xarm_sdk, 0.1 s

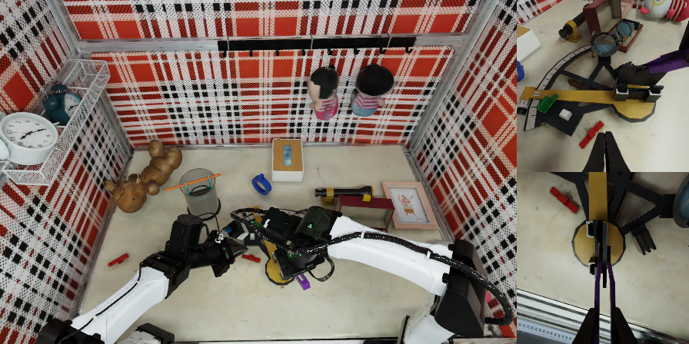R 181 -33 158, 14 5 -99, 35 -94 0, 17. L 238 99 138, 34 -78 -52, -92 -40 -1, 0. Camera -124 52 898, 64 0 -77, -1 -100 -1
right.set_servo_cartesian([181.1, -33.2, 158.0, 180.0, -8.6, 20.6])
right.set_gripper_position(155)
left.set_servo_cartesian([237.7, 98.7, 137.5, -179.2, -58.6, -67.2])
left.set_gripper_position(0)

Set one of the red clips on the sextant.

right.set_servo_cartesian([179.3, -31.8, 153.9, 179.9, -7.6, 20.6])
right.set_gripper_position(0)
